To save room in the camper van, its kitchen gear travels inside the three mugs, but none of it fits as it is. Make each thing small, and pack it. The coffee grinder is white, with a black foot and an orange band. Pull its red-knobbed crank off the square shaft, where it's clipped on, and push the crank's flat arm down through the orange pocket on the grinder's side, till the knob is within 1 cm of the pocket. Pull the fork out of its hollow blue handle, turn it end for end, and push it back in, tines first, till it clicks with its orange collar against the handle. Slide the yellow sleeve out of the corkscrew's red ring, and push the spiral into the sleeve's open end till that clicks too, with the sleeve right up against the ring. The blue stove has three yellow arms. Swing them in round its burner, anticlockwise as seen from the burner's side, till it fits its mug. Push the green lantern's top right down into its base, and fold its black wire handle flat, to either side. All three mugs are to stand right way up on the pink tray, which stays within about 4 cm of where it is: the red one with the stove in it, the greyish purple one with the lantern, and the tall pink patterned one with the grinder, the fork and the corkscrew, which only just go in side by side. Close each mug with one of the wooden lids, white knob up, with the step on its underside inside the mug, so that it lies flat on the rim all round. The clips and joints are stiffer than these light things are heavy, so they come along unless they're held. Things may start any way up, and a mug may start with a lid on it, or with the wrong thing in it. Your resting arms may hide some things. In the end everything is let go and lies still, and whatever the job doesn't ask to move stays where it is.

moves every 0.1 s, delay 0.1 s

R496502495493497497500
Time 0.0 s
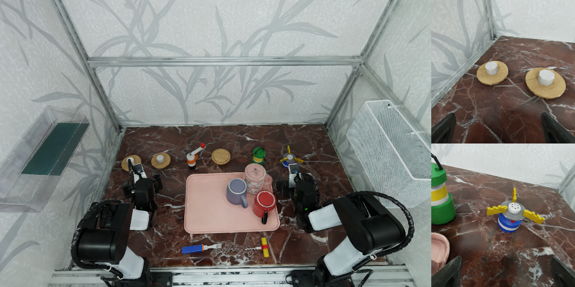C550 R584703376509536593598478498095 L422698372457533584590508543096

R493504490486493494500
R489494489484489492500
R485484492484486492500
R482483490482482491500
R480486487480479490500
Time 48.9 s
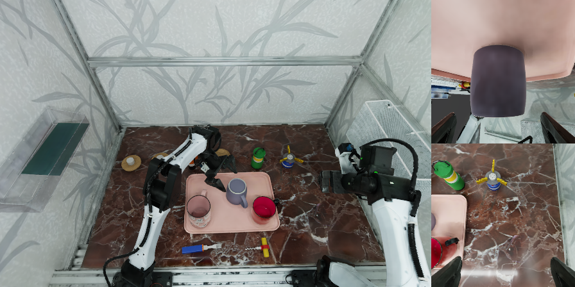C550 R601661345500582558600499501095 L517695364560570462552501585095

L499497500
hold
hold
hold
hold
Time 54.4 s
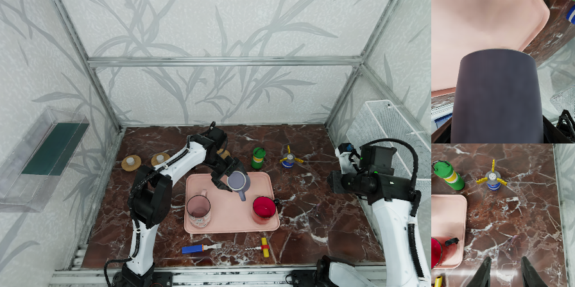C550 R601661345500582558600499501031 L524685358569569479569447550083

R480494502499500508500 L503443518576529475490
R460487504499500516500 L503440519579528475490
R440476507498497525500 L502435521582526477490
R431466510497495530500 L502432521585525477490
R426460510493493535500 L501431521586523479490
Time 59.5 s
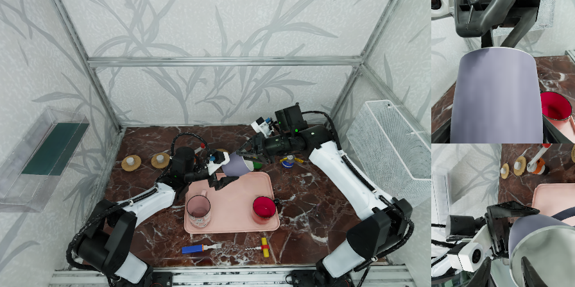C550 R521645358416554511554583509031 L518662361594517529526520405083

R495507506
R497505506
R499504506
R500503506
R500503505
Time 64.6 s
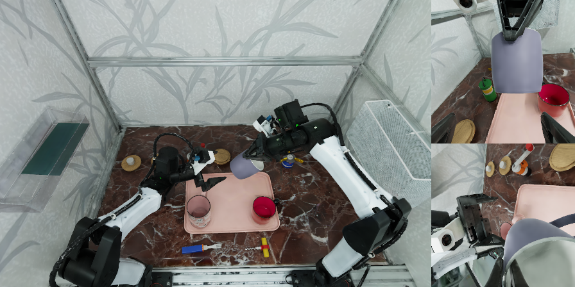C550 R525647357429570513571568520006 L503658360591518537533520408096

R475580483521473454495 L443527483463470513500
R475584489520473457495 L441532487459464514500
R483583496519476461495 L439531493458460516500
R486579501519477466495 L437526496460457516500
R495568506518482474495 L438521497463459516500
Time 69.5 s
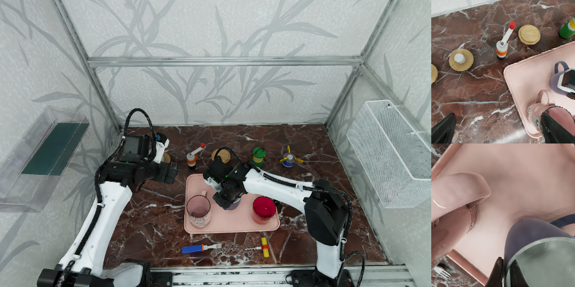C550 R510702345484598515568499573005 L457661359523578559595497468096

R500501500500500499515 L500500500500500500482
R502502499
R502502498
R502502498
R510488492497501496500 L503508512491488488500
R517473487495501494500 L507516523483476475500
R518452492499503499500 L508523532474465468500
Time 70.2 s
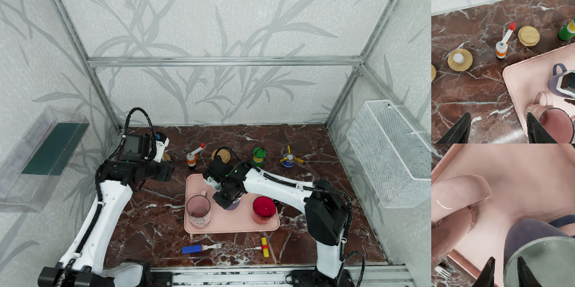C550 R510700345485598515568499574023 L458661361524578557596491472063

R517436498503506505500 L505526532468458465500
R537440509507511509500 L504520531465454465500
R556451520508515510500 L503517528463451465500
R571472524506517508500 L503519523460449467500
R572488525504516505500 L503522519457448468500
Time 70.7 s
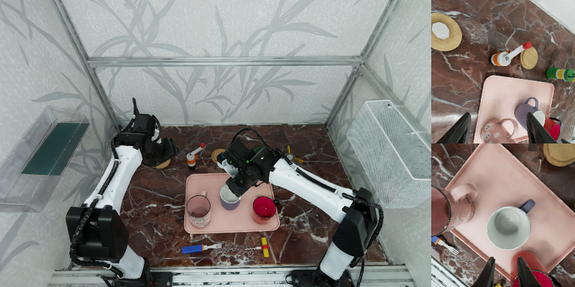C550 R523677349478594525576500565023 L460668378533584542584453529063

R558495521503511504500 L503524516455447470500
R547495519503508503500 L504525514453446472500
R524497511502502503500 L505527513453447475500
R507500504501499503500 L506528513454449478500
R496504498500496502500 L508533510456453481500
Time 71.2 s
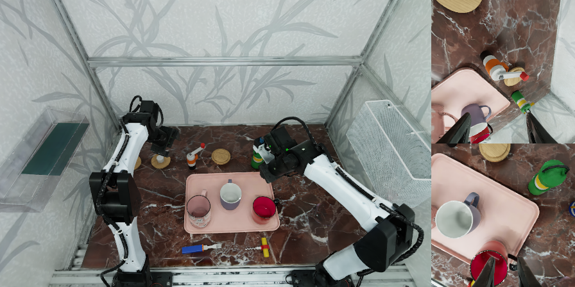C550 R548672358481592535587500549023 L463674392543586527530459586063

R494506497499497502500 L510536509458457483500
R495505498499498502500 L513541500465467487500
R495504498 L516544494472476491500
R495503499 L512533488479485495500
R497502499 L509523488486492498500
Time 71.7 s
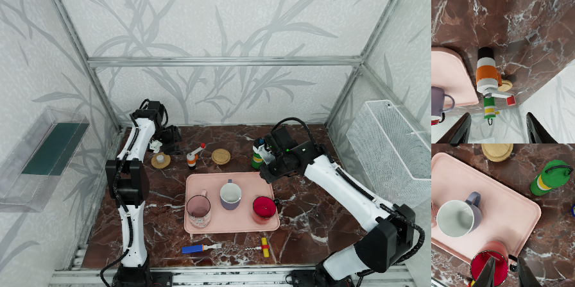C550 R547673358479592534586501551023 L466684400549585517485489598063

R497501500 L505517489489496499500
L502515488490497499500
L501516487490498500500
L501516487490498500500
L501515488491499500500
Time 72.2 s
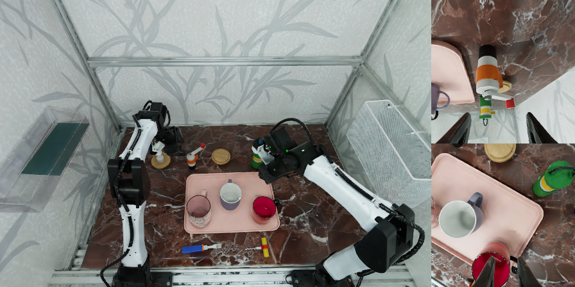C550 R546673358478591534586502551023 L468686401550585516480493598063

L501512489493500500500
L501507492495500500500
L501502495
L501499499
hold
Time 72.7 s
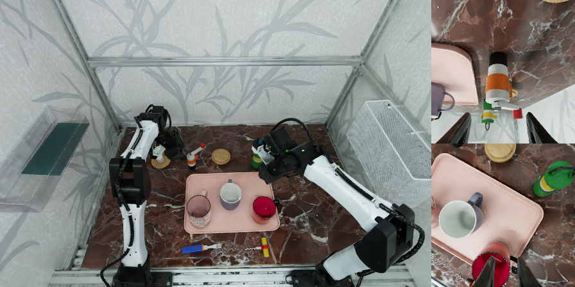C550 R546673358478591534586502551023 L468690398550586510479501598063

hold
L500498501
L500498502
L500498502
L500498502
L500498502
L500497502
L500498501
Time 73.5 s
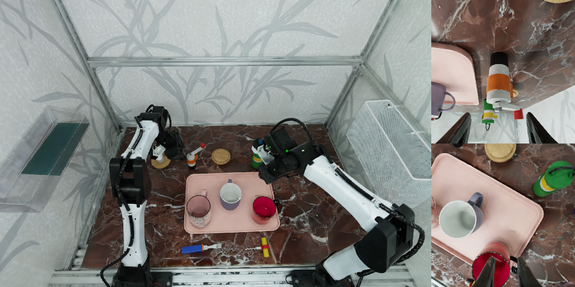C550 R546673358478591534586502551023 L468690397550586510479501598063

hold
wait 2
L507508505502497500500
L512515508503494500500
L512515508503494500500
L511511507503496500500
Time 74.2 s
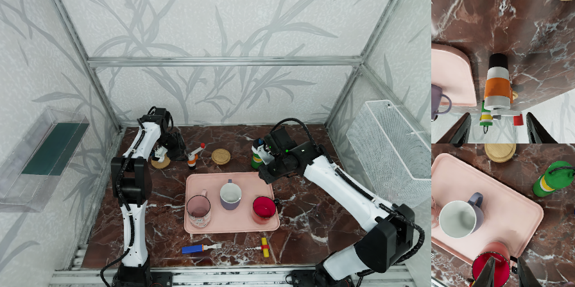C550 R546673358478591534586502551023 L470694398550586510477503597063

L506504508505497501500
L504506505503498501500
L503508501
L503505501
L501504501
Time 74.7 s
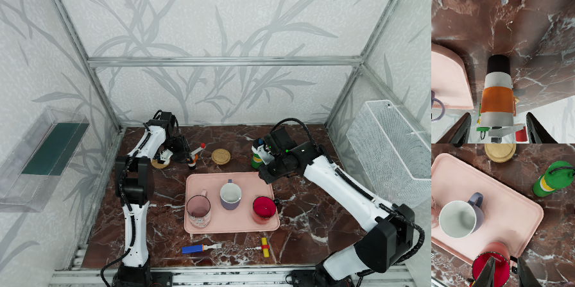C550 R546673358478591534586502551023 L474698399551585511475502597063

L501504501
L500504502
L501507501
L501507501
L500505501
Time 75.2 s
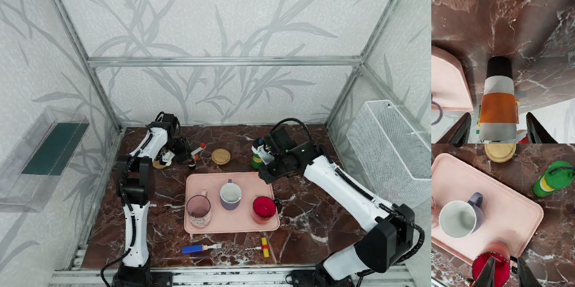C550 R546673358478591534586502551023 L476700399551585511475502597063

L498503501
L497502501
L497502500
L497502500
L497501500
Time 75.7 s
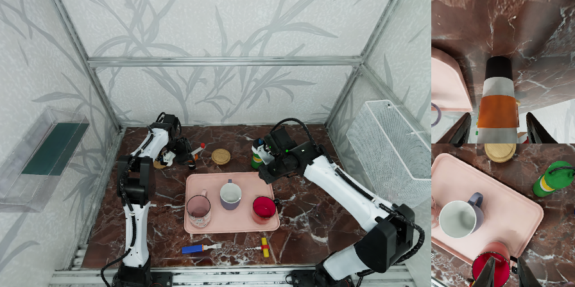C550 R546673358478591534586502551023 L476701399551585512475501597063

L497500500
L498498500
L498497500
L499495501
L500494501
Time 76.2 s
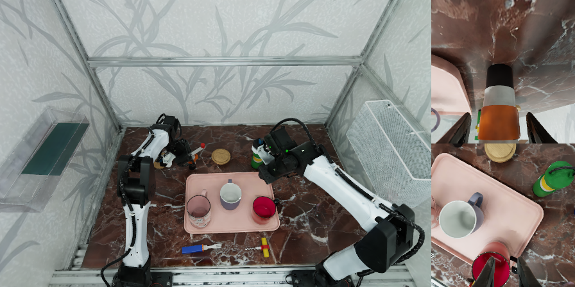C550 R546673358478591534586502551023 L476703399549586512474501597063

L500493501
L501493501
L500494501
L500496501
hold
hold
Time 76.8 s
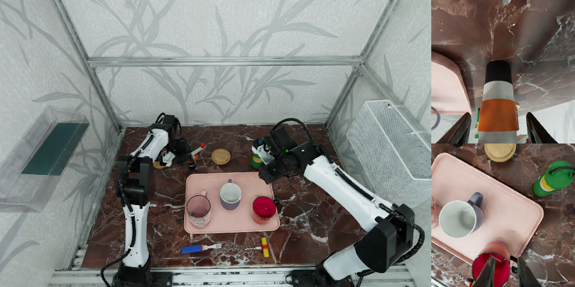C550 R546673358478592534586502551023 L476702399549586513474500597063

hold
R500500500500499500540 L500500500499500500460
R500500500500500500540 L500500500499500500460
R500500500500500500535 L500499500499500500460
R501500500500500500514 L501500501500500500462
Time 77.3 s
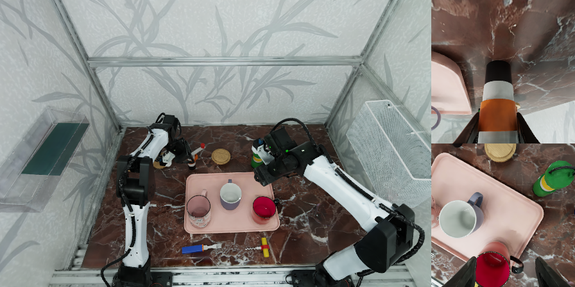C550 R546673358478592534586502551065 L475702398549586512474501597039

R500500500500500500508 L501500502500500500462
L501501502500500500462
hold
L501503500
R491484495508484505500 L500491493496500500490
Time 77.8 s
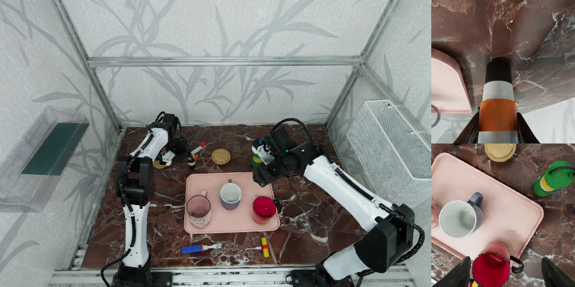C550 R546673358478592534586502551075 L476700399549586513474500597039

R481468489516468511500 L499477487493500501490
R479454484525456515500 L501461488502515500490
R479444484533452518500 L505453490512530500490
R481445487539452516500 L511459486521545500490
R481449488543452514500 L516467481525553499490
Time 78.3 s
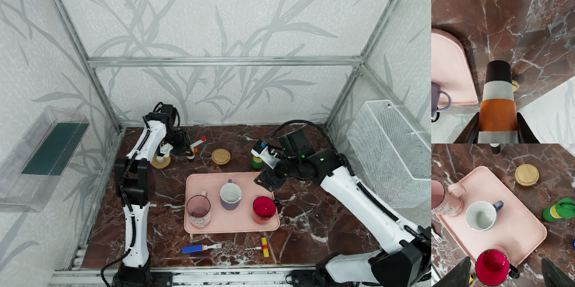C550 R543662352453579539561497579075 L476686399549586514488491599039

R480457491546455511500 L522479474526558499490
R480460493548458510500 L526479471529561498490
R478473499544466508500 L529476471533562496490
R477483504540472507500 L530470471537562494490
R471495509528480505500 L531466469539561492490
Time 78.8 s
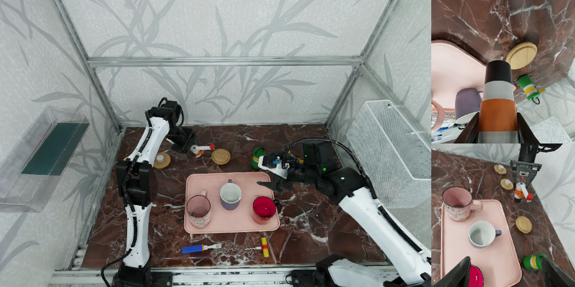C550 R538651349426553542522460589075 L483680391555583504550463578039

R467500512518487504500 L532464466541561491490
R474496511512492504500 L533466464541560490490
R483495507508495504500 L534469463541560490490
R494494505506498503500 L535472463541559489490
R496494503505499502500 L536472462541558487490
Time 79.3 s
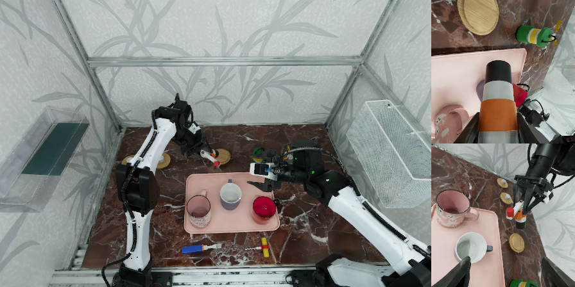C550 R530653352419544539512447584075 L495670380561579498579439505039

R497496502504499502500 L536472461539555486490
R497497502503499502500 L536470461538552485490
R498498501 L536469461536548485490
R499498500 L535468461533544484490
L534468462529539485490
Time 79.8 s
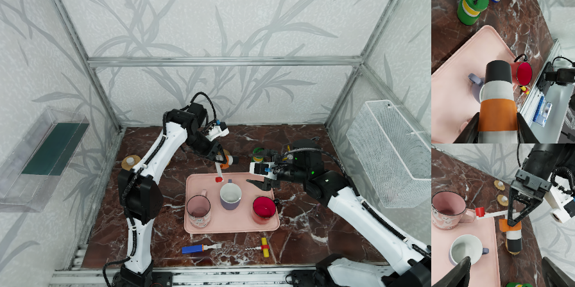C550 R529652353419541541513444582075 L509664366565575489553445436039

L532468463526534485490
L521474475518524488490
L511479485512515490490
L504484494507508491490
L501485498505505492490
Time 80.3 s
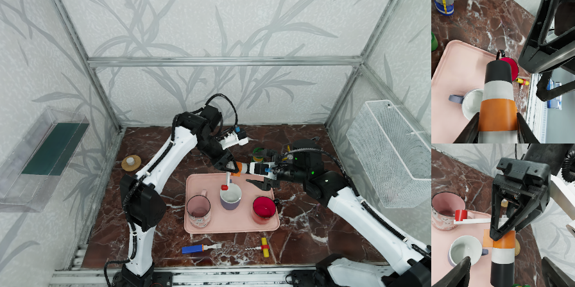C550 R529652353418541540513444582075 L518658356566573483524458412039

L501485498504504493490
L501485498504503493490
L501486498503502494490
L501489499502501495490
L501494500501501497490
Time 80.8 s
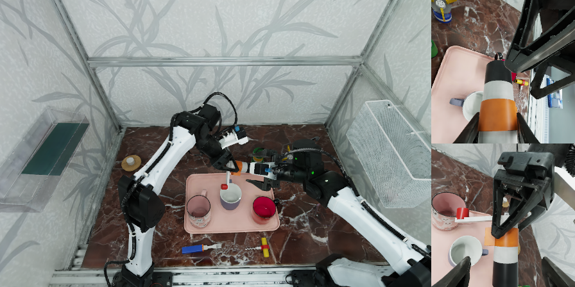C550 R529652353418541540512444582075 L518655355569570483519460410039

L501501501
L501504502
L501505502
L501505502
L501505502
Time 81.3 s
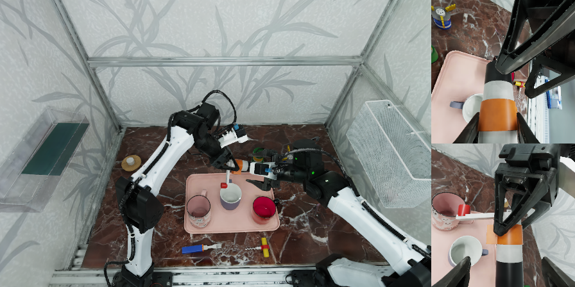C550 R529651353418541540513444582075 L519653355571569484517461410039

L500505501
L500505501
L500505501
L500505501
R492501503504501498500 L500504501
R486500506507502497500 L500504501
R486500507508503498500 L500504501
R487503512506504498500 L500504501
R490506515503504499500 L500503501
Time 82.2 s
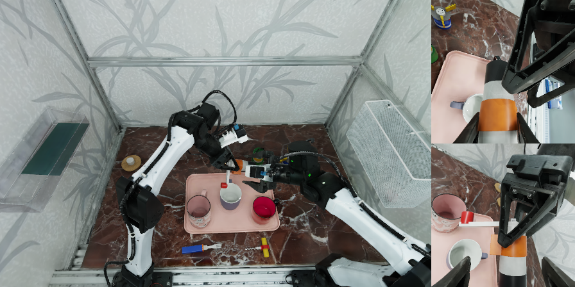C550 R525651352418540541510441580075 L519654355571569483517460410039

R489506514502503499500
R490505512
R491501510
R491501510
R491502510
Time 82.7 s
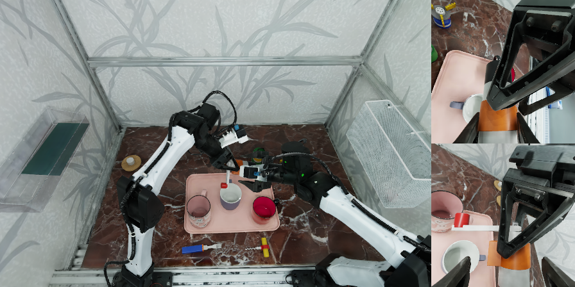C550 R522654354419541542510439579075 L519654356571569483517460410039

R490503511
R492502510
R494500509
R496499507
R496498507
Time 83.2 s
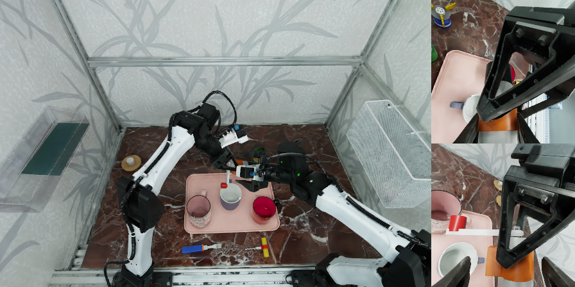C550 R520656355419542542510439578075 L519654356571569483517460410039

R497498506
R497499506
R497499505
R498499504
R499498502
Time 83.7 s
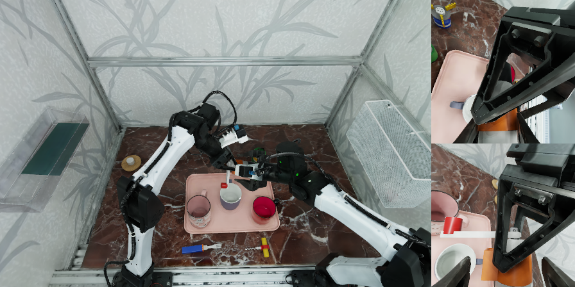C550 R520656356420541544511439578075 L519654356571569483517460410039

R500497501
R500498500
R500498500
hold
R500498500
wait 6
R500498500500499500460
R500499500500499500460
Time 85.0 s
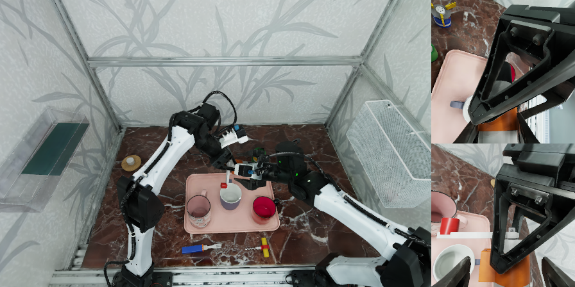C550 R520655357420540544512439578067 L519655356570569483518460410039

R500500499499499500460
R500499500500499500460
R500499500500499500460
R499499500500499500460
hold
